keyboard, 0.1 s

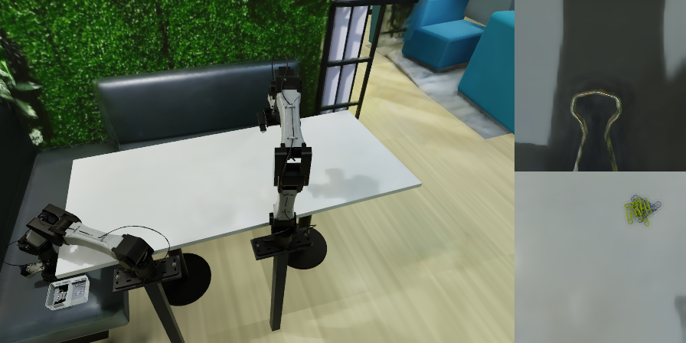R 65 662 932, -11 89 44, 97 1 22, 92. L -827 1244 690, -5 100 -8, -30 6 95, 59. Camera 963, 0 68 73, 100 0 0

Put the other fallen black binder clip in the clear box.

L> a1 i1 x39
